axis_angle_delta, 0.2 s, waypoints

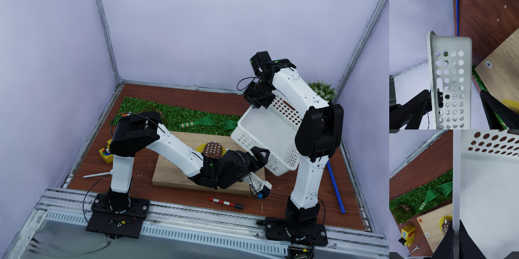R 384 -133 223, 39 11 -91, -40 -88 -27, 7. L 161 -156 169, 73 -63 -26, 5 43 -90, 93. Camera -440 -13 882, 70 9 -71, 15 -99 1

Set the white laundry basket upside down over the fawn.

right gripper: 0.0
left position: 0.9 -1.0 1.2; rotation: -0.85 -0.53 -0.02 2.2; gripper: 9.3
